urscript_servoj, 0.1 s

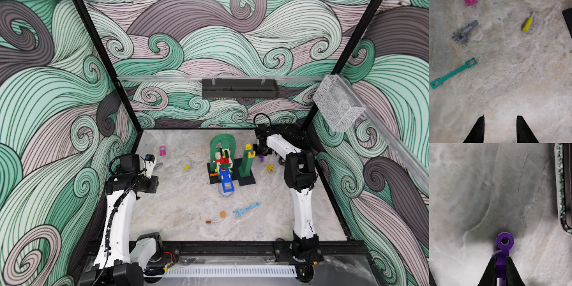R joints 12 134 109 -51 11 13, 505 -226 33, 29 -14 -95, -6 -99 12, 10. L joints 11 58 58 -64 9 17, 234 324 189, 47 -7 -88, -14 -99 0, 34. Camera -126 57 887, 64 0 -76, 0 -100 0
servoj([0.2180, 2.3341, 1.8980, -0.8835, 0.1933, 0.2342]) # right
rq_move(227) # right
servoj([0.1890, 1.0192, 1.0186, -1.1085, 0.1589, 0.3002]) # left
rq_move(161) # left

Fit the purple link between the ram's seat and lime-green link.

servoj([0.2158, 2.3363, 1.9129, -0.8961, 0.1869, 0.2428]) # right
rq_move(255) # right
rq_move(160) # left
